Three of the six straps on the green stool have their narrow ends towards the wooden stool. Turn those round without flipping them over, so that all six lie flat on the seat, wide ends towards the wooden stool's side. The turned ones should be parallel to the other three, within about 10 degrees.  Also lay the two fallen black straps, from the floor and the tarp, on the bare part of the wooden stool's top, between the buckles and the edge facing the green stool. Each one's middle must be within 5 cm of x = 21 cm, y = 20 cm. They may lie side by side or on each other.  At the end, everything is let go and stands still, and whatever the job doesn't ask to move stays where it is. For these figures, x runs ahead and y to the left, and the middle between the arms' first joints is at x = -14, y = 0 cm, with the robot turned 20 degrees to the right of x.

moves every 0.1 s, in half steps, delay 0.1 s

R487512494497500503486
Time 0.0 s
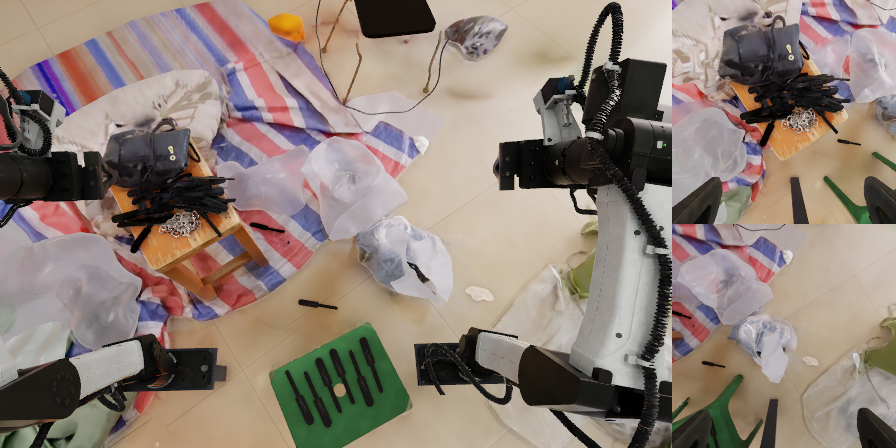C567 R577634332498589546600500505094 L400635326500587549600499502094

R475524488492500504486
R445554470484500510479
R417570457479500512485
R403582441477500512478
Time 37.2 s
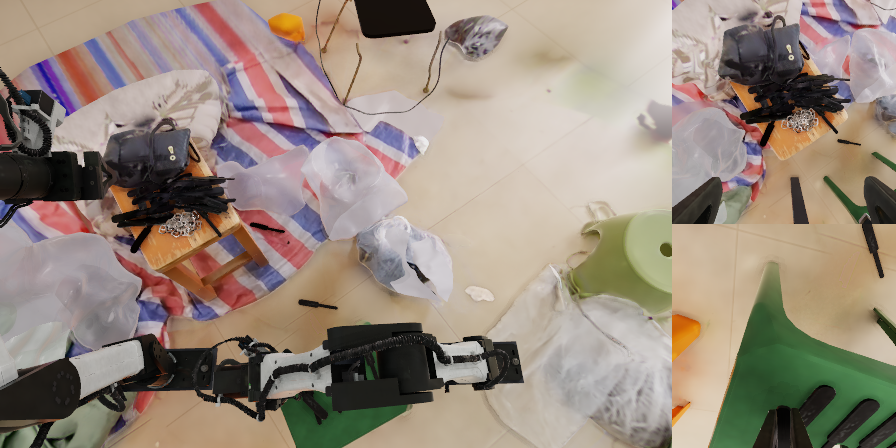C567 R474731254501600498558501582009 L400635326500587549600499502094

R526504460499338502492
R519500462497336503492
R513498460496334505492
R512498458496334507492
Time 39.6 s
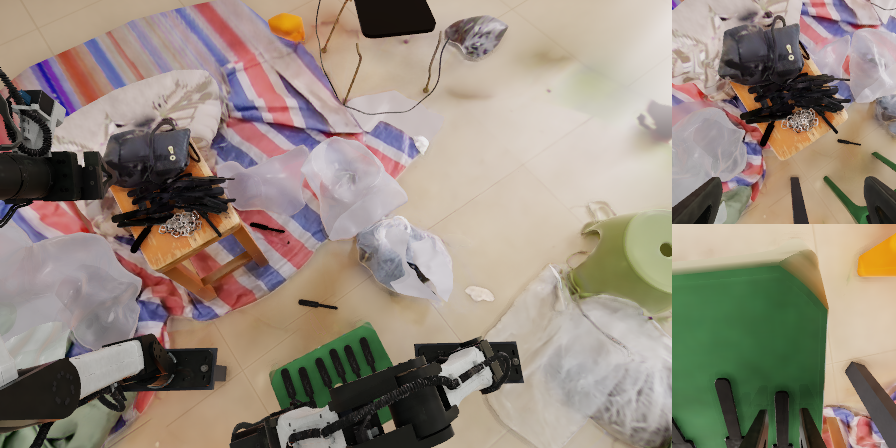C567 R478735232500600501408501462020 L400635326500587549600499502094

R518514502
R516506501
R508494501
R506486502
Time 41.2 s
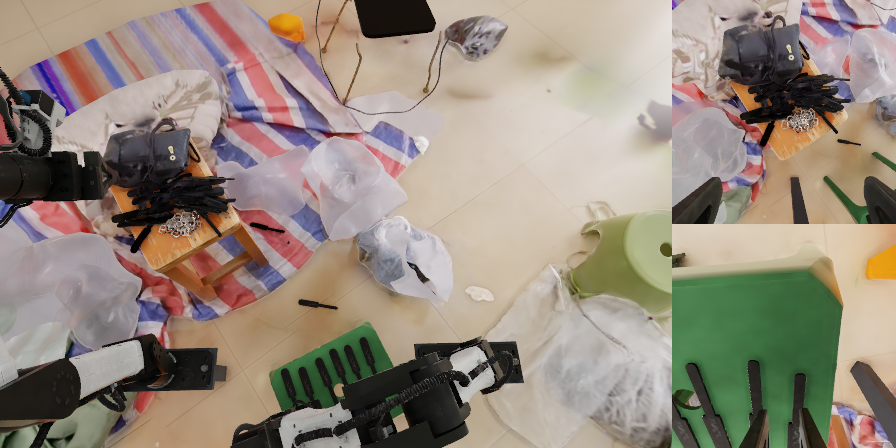C567 R481729233503600502408504460020 L400635326500587549600499502094

R498492499
hold
R504504501
R502504501
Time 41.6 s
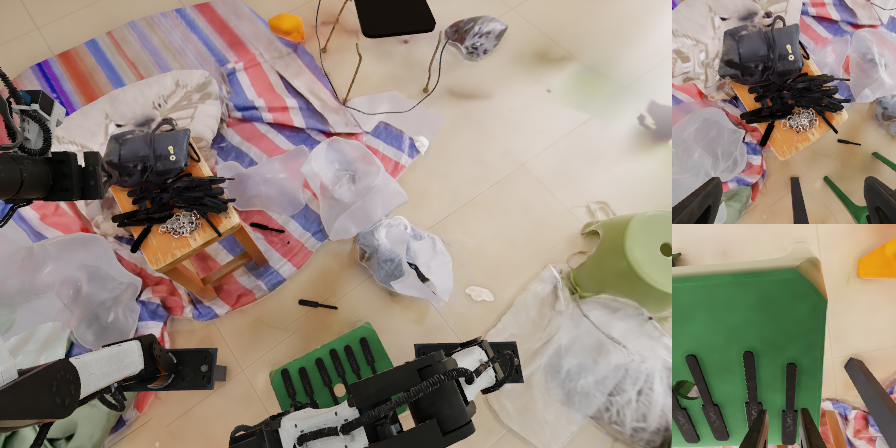C567 R480726232502600502408503460020 L400635326500587549600499502094

R502504501
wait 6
R508494515501508498500 L512514502496506501493
R515486530500518494500 L524530504491514501493
R536462570500542487500 L556570508480532502489
R556440606500566481500 L582604514472548503493
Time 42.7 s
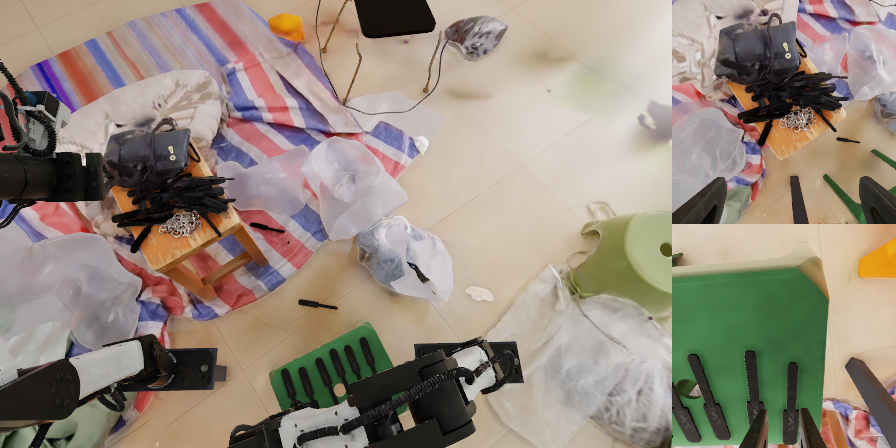C567 R481726234503600502408503462020 L402637326502588547600499499086

R573420633500588479500 L599628517470560509490
R583414634499598479500 L602634522471564512493
R596416626497604478500 L601636518477566514489
R602420619495608477500 L599634517481566515492
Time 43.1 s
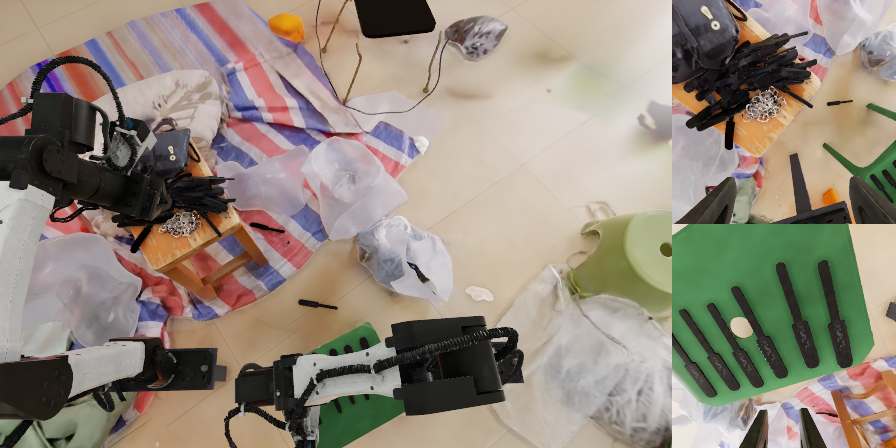C567 R487713256508600501400508502020 L419657326513595527595496468073

R607420612492614480500 L597636512484566516489
R609418607492618485500 L598638510486566517493
R610416601493620489500 L593644505486564517489
R610414594492622493500 L590646500488562517493
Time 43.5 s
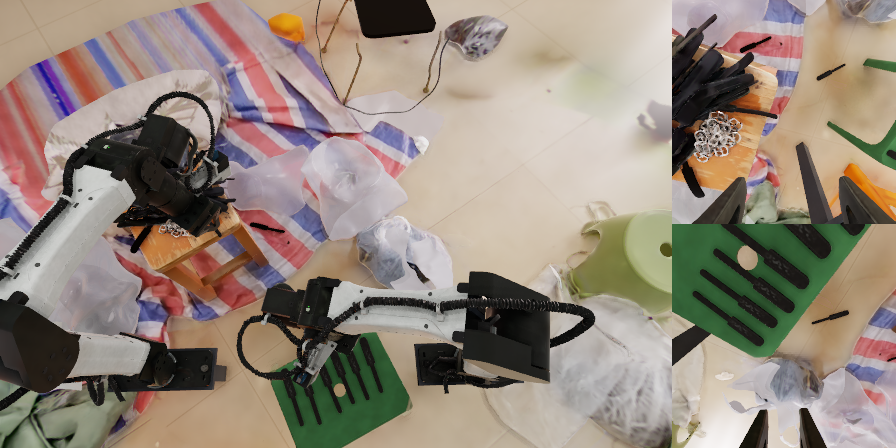C567 R501699280509600497418510556020 L436679326514599509578495437059

R610414588494624498500 L583650495491558516500
R607412585495626503500 L581652490491556514500
R600406581501626511500 L573656488492554512500
R594400581505626516500 L570660485494552511500
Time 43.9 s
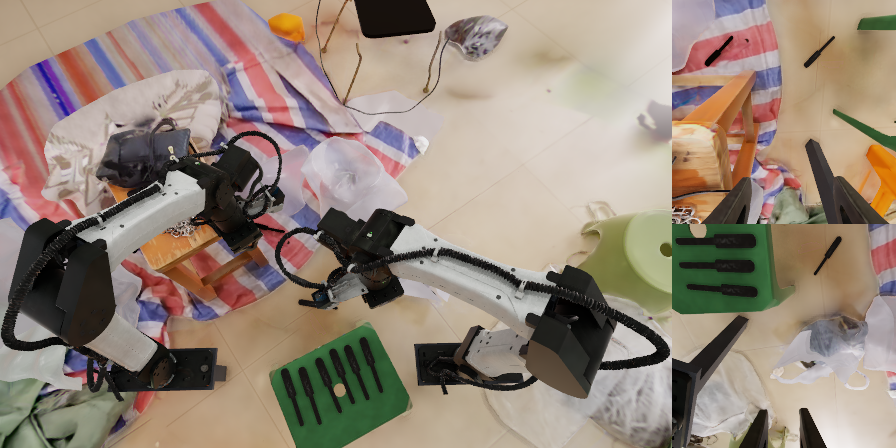C567 R519685299504600494467507594020 L451702324508600497556493417054

R596398575508624520500 L563664480495550509500
R598398574512624523500 L558666477497548510500
R599398570515622524500 L550668474499546508500
R600396568519620527500 L543670470500544506500
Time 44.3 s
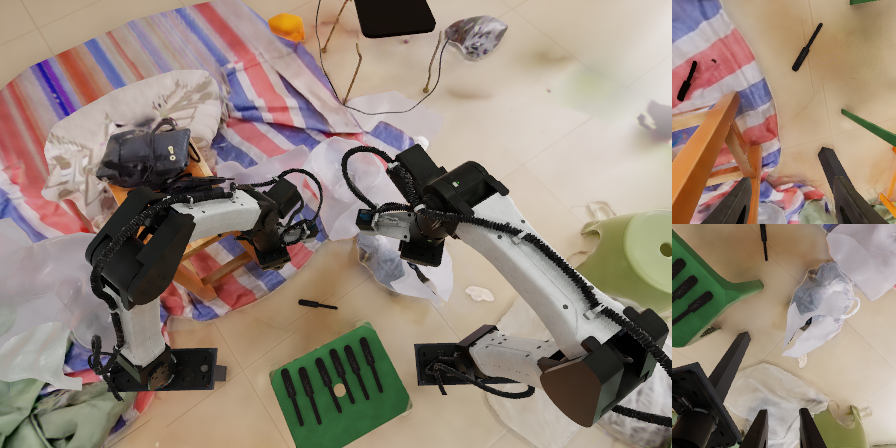C567 R538669314494600505531497595020 L462728320502600491534491406054

R601394564522616528500 L539670471503542503500
R601392564526612529500 L536670472504540501500
R600392560530606531500 L538668474508538496500
R600394560534602530500 L540668479511538493500
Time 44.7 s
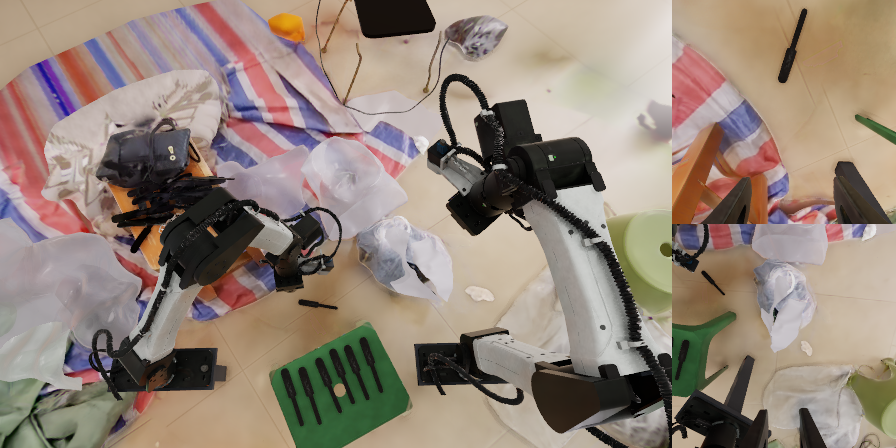C567 R558652324493597523580492560020 L468756313497599488514489402054

R586408551531586527500 L540664479514536488500
R573420549529574526500 L536662478515536486500
R548444541522552522500 L530640480517532487500
R533464536517538520500 L526620483516528488500
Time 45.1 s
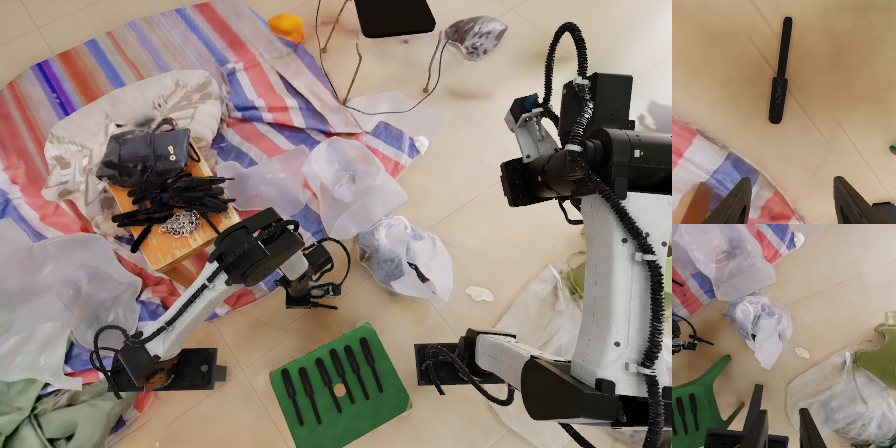C567 R574638329499591541598493519020 L473783308500600492497492400054

R514482530510522516500 L520582492514522490500
R504488527508514513500 L516556497511516493500
R498490525509508511500 L504530499508510496500
R499490523508506509500 L499518497504508501500
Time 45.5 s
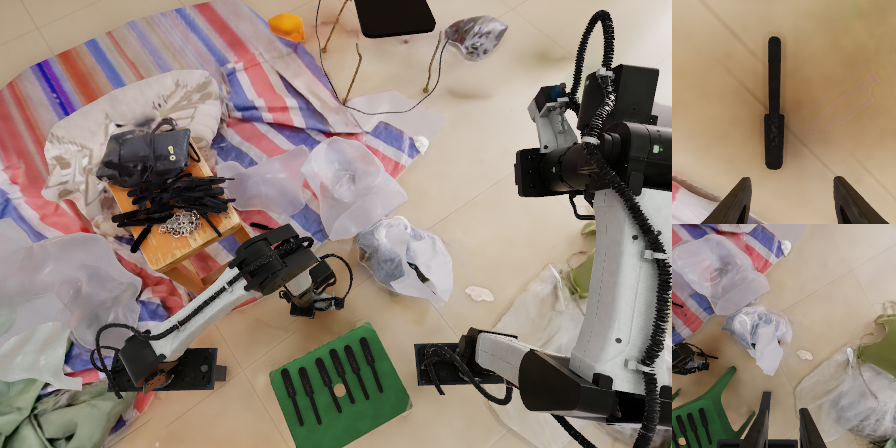C567 R577636330500590543600496508020 L476795306506600498488499401054

R499490523508506509500 L490514493501506504500
R501490523508506509500 L485514489500506506500
R501492521508506507500 L482516486499506508500
R501492517507504504500 L480516485498506508500
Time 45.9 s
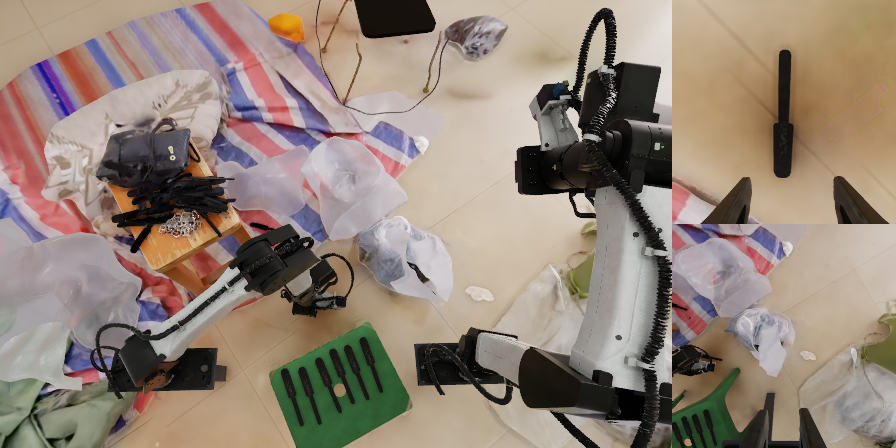C567 R576636330498590543600499507020 L478795308508600500487501401054

R500492515508502502500 L482514486498504508500
R500492513506500500500 L487508489
R501496509 L493502496
R503498505 L497500497
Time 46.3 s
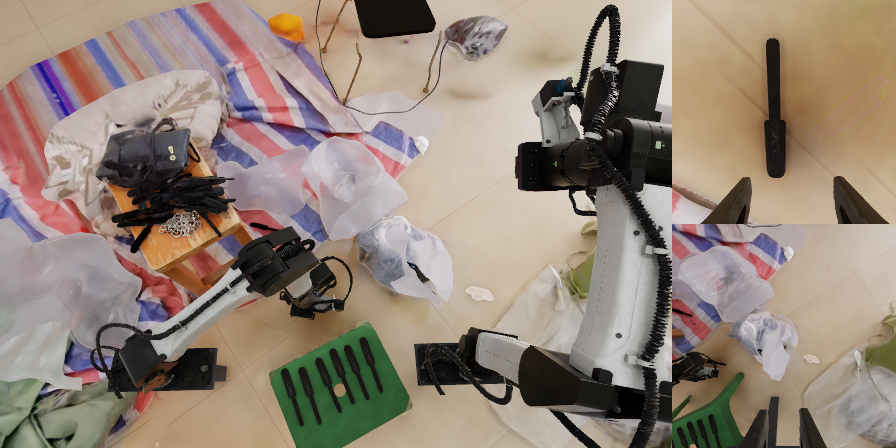C567 R576635332497589545600501505020 L476797306506600500485500401054

L495500496
L493500496
L494500494
L494500494
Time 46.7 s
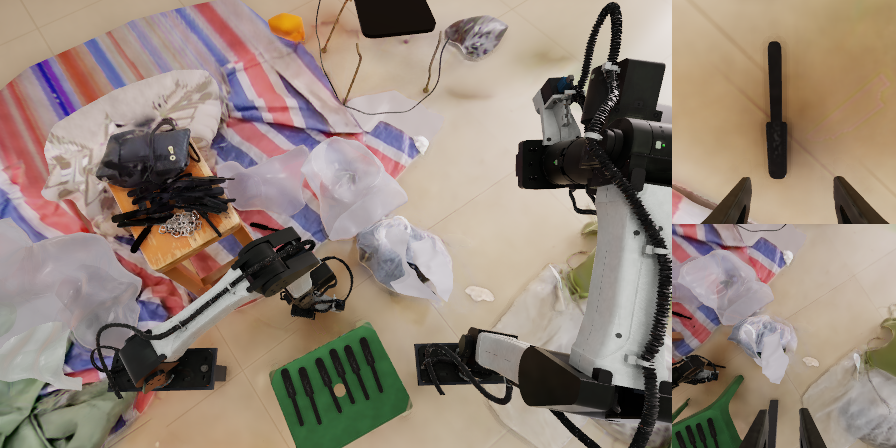C567 R576634333497588547600500505020 L477797306506600500485501401054

L495500496
L497500497
hold
hold
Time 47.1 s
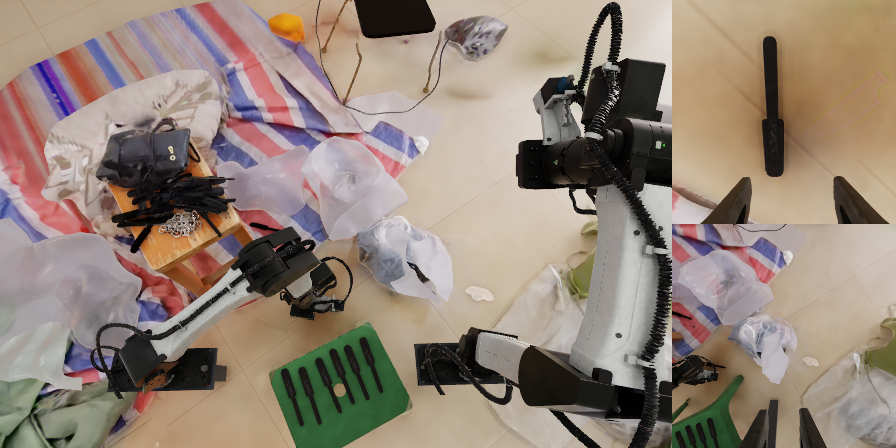C567 R576634333497588547600500505020 L476797306505600499485500401054

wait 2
L503510505
L503520509
L505534516
L503540518
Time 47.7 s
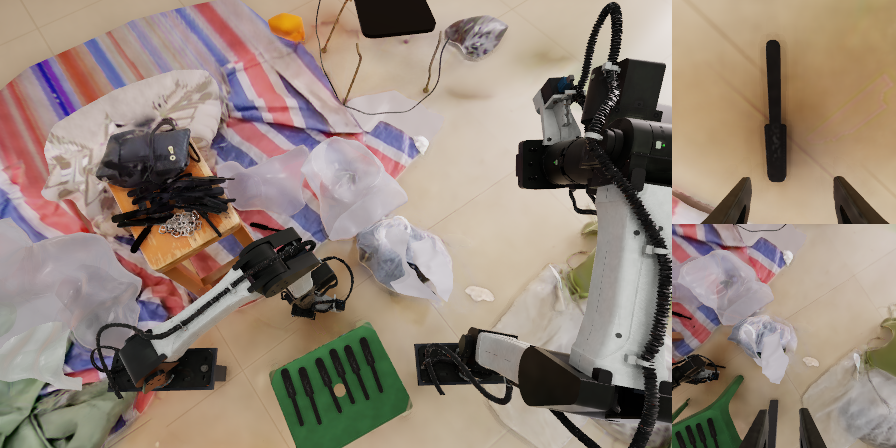C567 R576634333497588547600500505020 L477799307505600499485500401054

L500534515
L496524513
L493516510
L495512509
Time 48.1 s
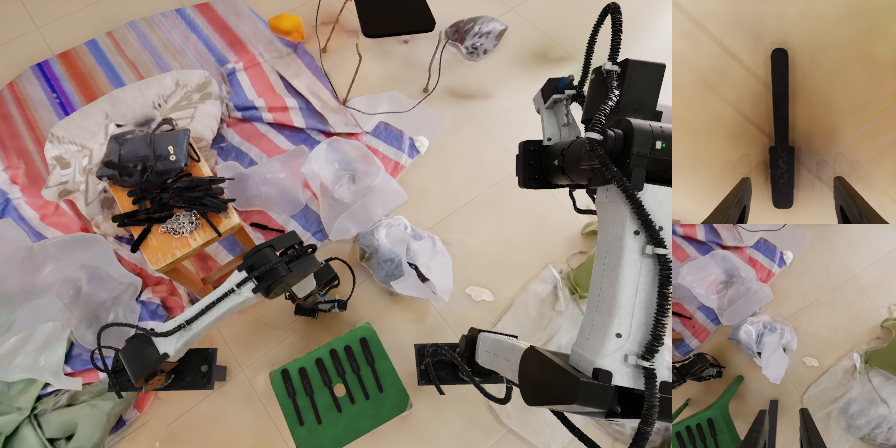C567 R576634333497588547600500505020 L478804308505600499484500401054

L494514506
L494516506
L492516506
L494516506
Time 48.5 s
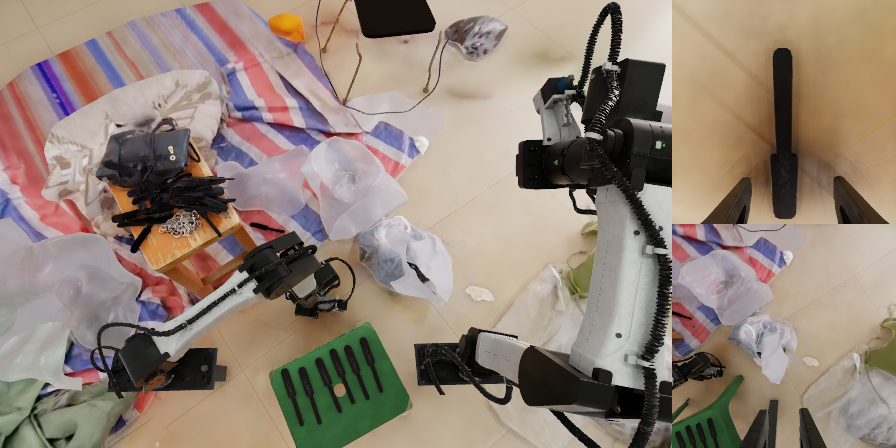C567 R576635333497588547600500505020 L478806308505600499484500401054

L494514506
L495514509
L496512507
L494514506
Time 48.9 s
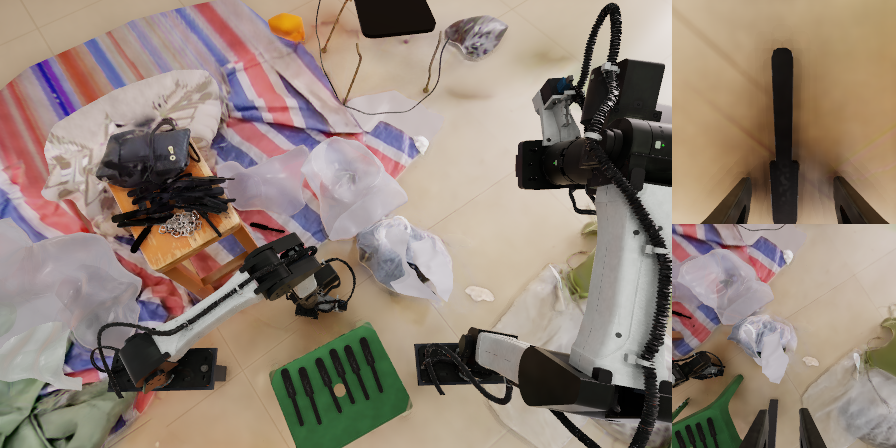C567 R576635333497589546600500505020 L478808308504600499484499401054

L492512506
L492510506
L492510506501500496460
L492512506501500496460
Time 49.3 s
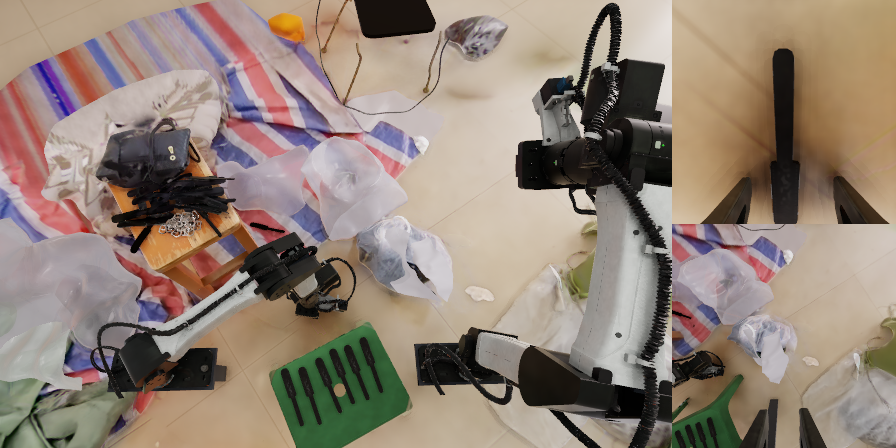C567 R576635333497589546600500505020 L478808309504600499484499401045

L493510502501500498465
L492510499499500497482
L492510499499498497483
L492510499499498497483
